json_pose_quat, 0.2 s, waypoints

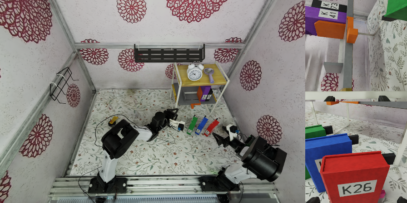R 278 -370 94, 85 47 -23, 49 -87 2, 86. L 381 -97 158, 65 -74 -14, -22 -1 -97, 45. Camera -122 64 880, 64 -1 -77, -2 -100 0
{"right": {"position": [0.278, -0.370, 0.094], "rotation": [0.150, -0.756, -0.203, -0.604], "gripper": 0.086}, "left": {"position": [0.381, -0.097, 0.158], "rotation": [0.176, -0.327, 0.681, -0.631], "gripper": 0.045}}

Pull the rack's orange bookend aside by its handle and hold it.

{"right": {"position": [0.250, -0.367, 0.136], "rotation": [0.134, -0.766, -0.132, -0.614], "gripper": 0.066}, "left": {"position": [0.387, -0.153, 0.156], "rotation": [0.191, -0.207, 0.721, -0.633], "gripper": 0.044}}
